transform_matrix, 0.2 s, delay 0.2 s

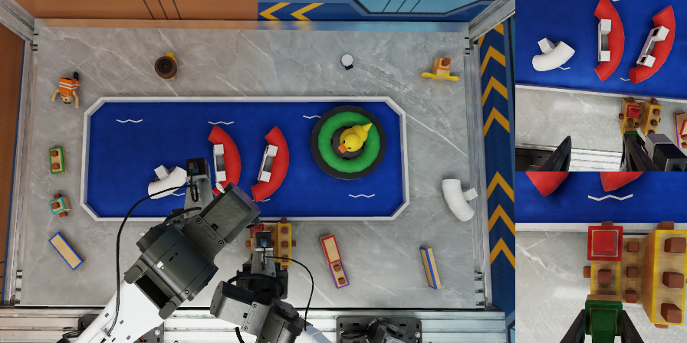R 173 -18 78, 38 9 -92, 3 -100 -9, 30. L 278 74 227, 22 2 -98, 11 -99 0, 53. Camera 301 -10 860, 10 -1 -100, 1 -100 1
right matrix: 0.923 0.028 0.383 0.173 -0.007 -0.996 0.092 -0.018 0.384 -0.087 -0.919 0.078; gripper: 0.030
left matrix: 0.970 0.111 0.217 0.278 0.109 -0.994 0.021 0.074 0.218 0.003 -0.976 0.227; gripper: 0.053

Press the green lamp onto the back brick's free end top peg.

right matrix: 0.925 0.026 0.380 0.174 -0.020 -0.993 0.115 -0.013 0.380 -0.114 -0.918 0.083; gripper: 0.000
left matrix: 0.970 0.111 0.216 0.278 0.109 -0.994 0.022 0.074 0.217 0.002 -0.976 0.227; gripper: 0.054
